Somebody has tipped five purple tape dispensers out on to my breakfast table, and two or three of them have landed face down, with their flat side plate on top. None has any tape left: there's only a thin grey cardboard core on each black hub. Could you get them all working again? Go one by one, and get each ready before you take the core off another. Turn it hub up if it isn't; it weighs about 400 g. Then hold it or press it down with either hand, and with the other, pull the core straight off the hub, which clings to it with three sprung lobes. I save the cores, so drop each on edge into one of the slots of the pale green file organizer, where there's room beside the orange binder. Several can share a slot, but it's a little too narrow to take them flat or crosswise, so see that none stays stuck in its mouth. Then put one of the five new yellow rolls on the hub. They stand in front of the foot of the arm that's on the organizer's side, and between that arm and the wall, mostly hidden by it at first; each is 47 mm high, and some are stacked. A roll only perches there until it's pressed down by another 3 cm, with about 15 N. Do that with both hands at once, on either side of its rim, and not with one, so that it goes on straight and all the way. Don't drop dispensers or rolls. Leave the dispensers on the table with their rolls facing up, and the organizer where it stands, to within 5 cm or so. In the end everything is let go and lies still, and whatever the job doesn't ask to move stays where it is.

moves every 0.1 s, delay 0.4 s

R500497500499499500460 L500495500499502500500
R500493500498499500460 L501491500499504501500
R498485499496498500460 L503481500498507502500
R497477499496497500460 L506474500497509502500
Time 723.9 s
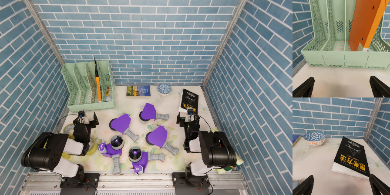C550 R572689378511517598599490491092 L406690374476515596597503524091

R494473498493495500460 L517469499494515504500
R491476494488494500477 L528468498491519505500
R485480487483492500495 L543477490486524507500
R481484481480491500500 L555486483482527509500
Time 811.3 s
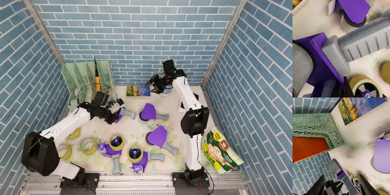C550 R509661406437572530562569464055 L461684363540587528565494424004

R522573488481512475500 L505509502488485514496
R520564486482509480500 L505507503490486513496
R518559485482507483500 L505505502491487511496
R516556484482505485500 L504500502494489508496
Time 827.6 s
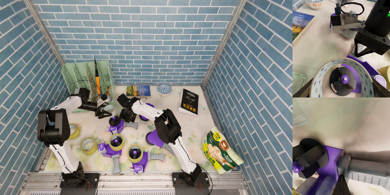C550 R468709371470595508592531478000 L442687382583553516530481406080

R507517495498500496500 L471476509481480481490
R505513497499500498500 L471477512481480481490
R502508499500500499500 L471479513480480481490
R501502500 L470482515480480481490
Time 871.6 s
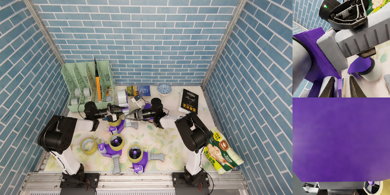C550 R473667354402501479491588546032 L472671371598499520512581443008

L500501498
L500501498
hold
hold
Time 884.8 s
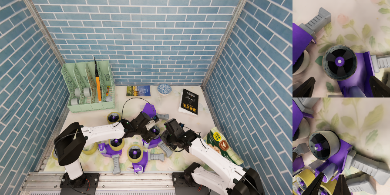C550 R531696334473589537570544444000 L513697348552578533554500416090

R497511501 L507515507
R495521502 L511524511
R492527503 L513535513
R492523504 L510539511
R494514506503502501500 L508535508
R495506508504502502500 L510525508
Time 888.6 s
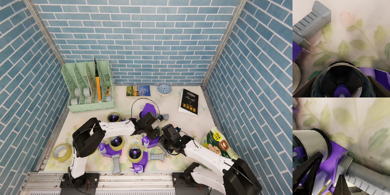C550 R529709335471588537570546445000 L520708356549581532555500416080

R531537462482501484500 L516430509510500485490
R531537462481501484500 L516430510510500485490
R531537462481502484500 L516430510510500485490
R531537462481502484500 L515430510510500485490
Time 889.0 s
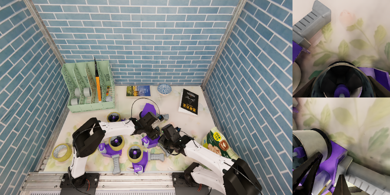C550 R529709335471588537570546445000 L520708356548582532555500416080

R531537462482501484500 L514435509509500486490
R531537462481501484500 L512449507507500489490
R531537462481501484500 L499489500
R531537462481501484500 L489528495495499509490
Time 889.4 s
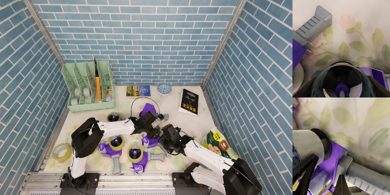C550 R529709335471588537570546445000 L521701356551579534555500416080

R531537462481501484500 L485543493493499512490
R531537462481501484500 L485542493493499512490
R531537462481501484500 L485542493493498512490
R531537462481501484500 L485542494493498512490
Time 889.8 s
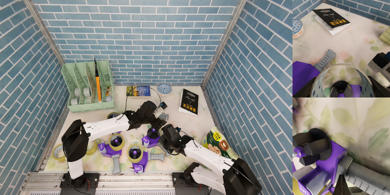C550 R529709335471588537570546445000 L528676360566562542554499416080

R531537462481501484500 L485542494493498512490
R531537462481501484500 L485542494493498512490
R531537462481501484500 L486540494494498512490
R531537462481501485500 L488536496495499510490
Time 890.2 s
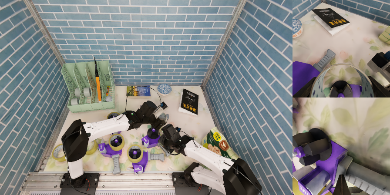C550 R529709335471588537570546445000 L528676360567562542553499416080

R531537462481501484500 L492528497496499507490
R531537462481501484500 L496515499498499504490
R531537461481501485500 L499503501
R531537462481501485500 L501496502
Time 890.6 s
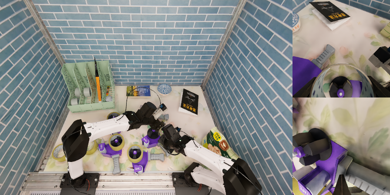C550 R529709335471588537570546445000 L526683359562568539554499416080

R531537462481501484500 L502495501
R530537461481501484500 L502495501
R531537461481501485500 L502495501
R531537462481501484500 L502496501
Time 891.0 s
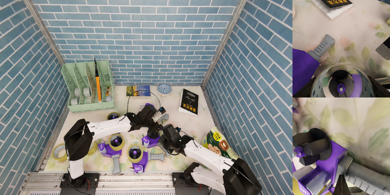C550 R529709335471588537570546445000 L524688358558572538555500416080

R531537462481501484500 L502496501
R531537462481501484500 L502496501
R531537462481501484500 L502496501
R531537462481501484500 L502496501
R531537462481501484500 L502496501
R531537462481501485500 L502496501
R531537462481501485500 L502496501
R531537462481501484500 L502496501
R530537461481500484500 L502496501
R531537461481501484500 L501497500
R531537462481501484500 L501498500
R531537462481501485500
R531537462481501484500
R529535464482501485500 L495494500498498498490
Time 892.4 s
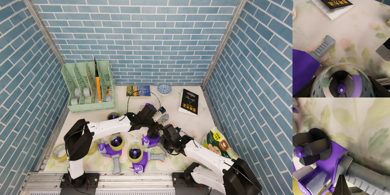C550 R529709335471588537570546445000 L524687358559571538555500416079

R528533465483501486500 L490489500496496496490
R526530469485501487500 L475484501492492493490
R523528472486501488500 L461479501489489490490
R520524477488501490500 L443480504484485487490
R516520481491501491500 L435484506481483485490
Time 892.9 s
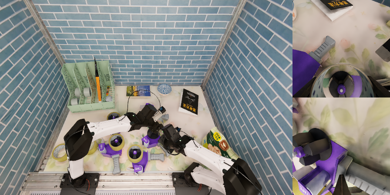C550 R529709335471588537570546445000 L524687358559571538556498417079

R512514487494501493500 L433490506479483484490
R508509493496501496500 L435494505478483483490
R504504498498501497500 L437495505477484482490
R501500502500501498500 L438496504477484482490
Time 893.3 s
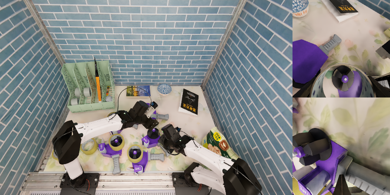C550 R529709335471588537570546445000 L510679361562568540566482427079

R501491502 L439498505477484481490
R502482502 L440500503476485481490
R502476502499498498500 L440503503475486481490
R502472504499495498500 L441504503475486481490
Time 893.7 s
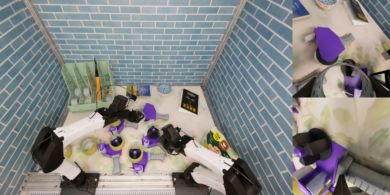C550 R529709335471588537570546445000 L488675368565564542575458449079

R505474503497491497500 L443505503474487481490
R508478502495488496500 L444505502474487481490
R510481502494486495514 L446504505475487480490
R511484501493484495507 L447503510475487479490
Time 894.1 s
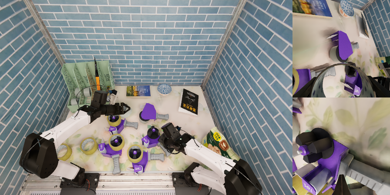C550 R529704335472589536571545446000 L466672375567559545573436476079

R511484500493482495500 L449504513475487479490
R511484500493481495500 L449505514475487478490
R511484500493481496500 L450505514475487478490
R512484500493481496500 L451505515475486477490
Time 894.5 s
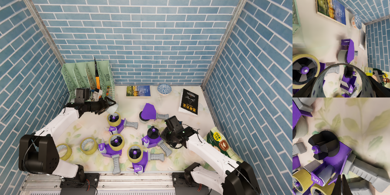C550 R532698338472591530577541450009 L445671381568556548562422504079

R512485500493482496500 L452506517475485477490
R511486500493482496500 L452507518475485476490
R510488499493483497500 L453509520475484476490
R511489499494484498500 L453510522474484475490
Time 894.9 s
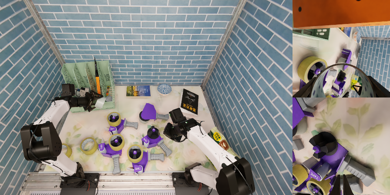C550 R537693341472594522585534460005 L425671391568553550544415530080

R510491498494486498500 L456512524474484475490
R509493499495487498500 L459514526474484475490
R505497498495489499500 L467518523475485476490
R503500498496491499500 L474520520477486477490
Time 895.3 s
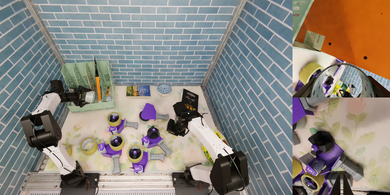C550 R541690343474596513591529471005 L407672402567550554521417552080

R501501497496493500500 L486520512480489480490
R500500498497494500500 L494518507483492483490
R499498499498496501500 L500513500487495487490
R499496500 L501509496491498490490
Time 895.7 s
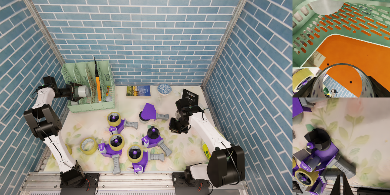C550 R543690343475597507594526479005 L392676415566549557497425567080

R498495500 L503508493493499492490
R498495501 L503508493494500493490
R498495500 L503508493494500493490
R498497500 L503508493495501494490
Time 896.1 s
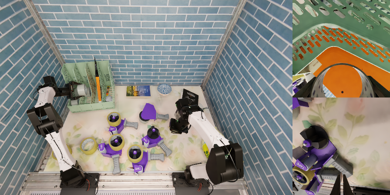C550 R544691343475597505595525483005 L390678418566549558486433573080

R499498499 L503508494495501495490
L501508495496500496490
L500505497498500498490
L499501498
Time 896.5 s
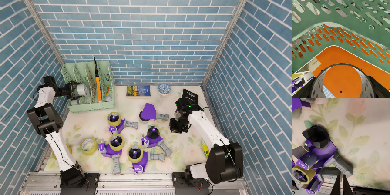C550 R543690343474597504595526484005 L390678418567548557484434574080

hold
hold
hold
hold
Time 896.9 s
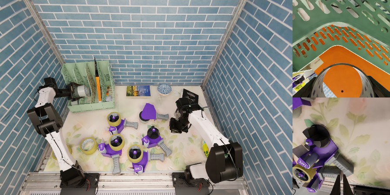C550 R543689343474597503595526483005 L391680417568547556482437576080

L501501499500500500514
L501500500500500500512
L500498500501500500509
L500497501
L500497501
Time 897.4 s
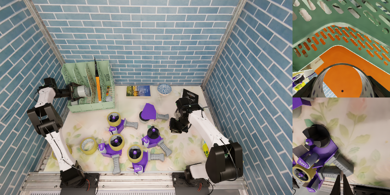C550 R543689343474597503595526483005 L391681417569548555482438576081

L500497501
L499496501
L500497501
L501492494
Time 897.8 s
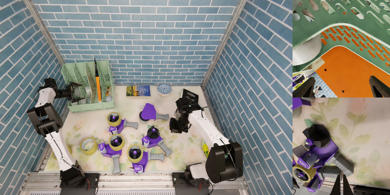C550 R543689343474597503595526483005 L391681416569547555481438577090

L502488487
L503483478498499503460
L503476475498498506460
L502481480493496513460
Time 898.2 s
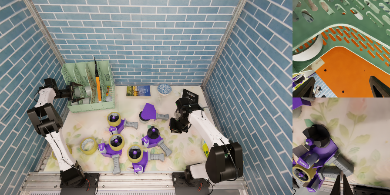C550 R543689343474597503595526483005 L391681416569547555481438576090

L501494485488494519460
L500507490482492522460
L500514491479490524478
L501512492478489525500
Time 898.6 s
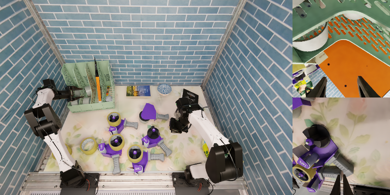C550 R543689343474597503595526483005 L392676410567550555482439577041

L497509492479488527500
L493506491479488527500
L491506490479487528500
L491511489478487527500
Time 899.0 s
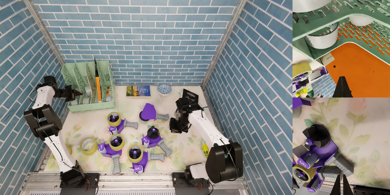C550 R543689343474597503595526483005 L393681408552571548487450586000

L491520487476487526500
L490526487476488523500
L489526486477488521500
L488520486481490518500
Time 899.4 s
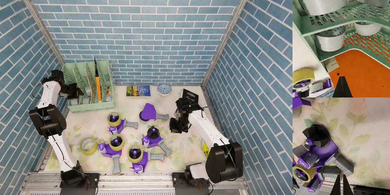C550 R543689343474597503595526483005 L394678408528587541490460591000

L489515487484492515500
L491511488488495511500
L493510489490496508500
L495509489492498506500
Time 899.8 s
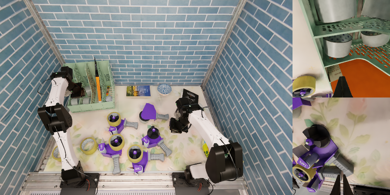C550 R543689343474597503595526483005 L394683408509596527488474596000

L496508492494499505500
L497508494495499505500
L497508495495499505500
L498508495495499504500
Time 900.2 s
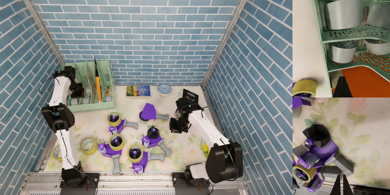C550 R543689343474597503595526483005 L392684406503598522486479597000

L499507496496500502500
L498504498
hold
L499497501
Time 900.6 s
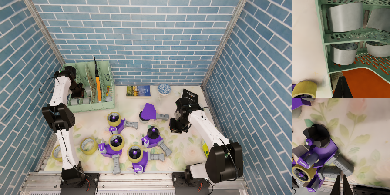C550 R543689343474597503595526483005 L392685406500598520486480597000

L499497501
hold
hold
hold
